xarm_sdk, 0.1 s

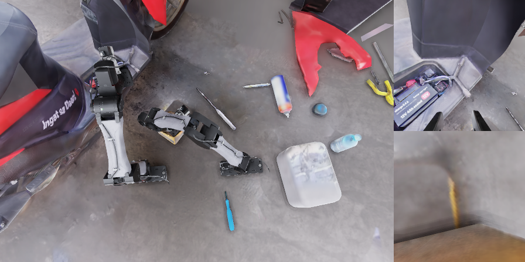R 229 51 23, 24 -45 -86, -77 -62 12, 16. L 336 236 426, 82 1 -57, 9 -99 12, 32. Camera -164 -5 1298, 27 -2 -96, -8 -100 0
right.set_servo_cartesian([229.3, 50.5, 23.5, 172.3, -29.8, -47.3])
right.set_gripper_position(152)
left.set_servo_cartesian([336.4, 235.7, 425.9, 168.4, -54.8, 15.0])
left.set_gripper_position(294)

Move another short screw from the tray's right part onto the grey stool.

right.set_servo_cartesian([232.5, 47.9, 20.4, 172.1, -30.2, -47.2])
right.set_gripper_position(146)
left.set_servo_cartesian([336.3, 235.7, 426.0, 168.4, -54.9, 15.0])
left.set_gripper_position(298)
